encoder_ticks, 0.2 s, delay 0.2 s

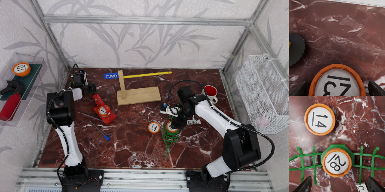R joints 22 89 63 -53 -13 -49, 274 -155 106, 10 29 -95, 95 -31 1, 83. L joints 9 126 78 3 -1 -1, 550 395 29, 70 13 -70, 18 -98 0, 87. Camera -146 6 945, 57 0 -82, 2 -100 1
2295,3061,2765,1448,1896,1486,83,2153,3484,2938,2087,2035,2036,87

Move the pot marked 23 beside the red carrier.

2295,3061,2765,1448,1896,1486,84,2153,3483,2933,2089,2037,2035,88
